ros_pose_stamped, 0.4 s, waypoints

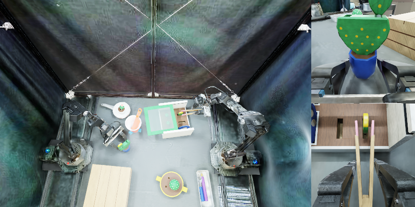R 293 -270 65, -11 65 -76, 99 17 1, 28. L 57 167 30, -64 -74 -20, -76 65 -1, 52. Camera -210 -10 1220, 43 -1 -90, 2 -100 2
right_pose: {position: {x: 0.2925, y: -0.2698, z: 0.0652}, orientation: {x: -0.603, y: -0.717, z: -0.227, w: 0.265}}
right_gripper: {position: 0.0277}
left_pose: {position: {x: 0.0570, y: 0.1665, z: 0.0303}, orientation: {x: 0.321, y: -0.705, z: 0.265, w: 0.574}}
left_gripper: {position: 0.0517}

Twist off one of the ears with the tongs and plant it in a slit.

right_pose: {position: {x: 0.2871, y: -0.2733, z: 0.1214}, orientation: {x: -0.575, y: -0.729, z: -0.235, w: 0.288}}
right_gripper: {position: 0.0400}
left_pose: {position: {x: 0.0572, y: 0.1663, z: 0.0305}, orientation: {x: 0.322, y: -0.704, z: 0.266, w: 0.574}}
left_gripper: {position: 0.0403}
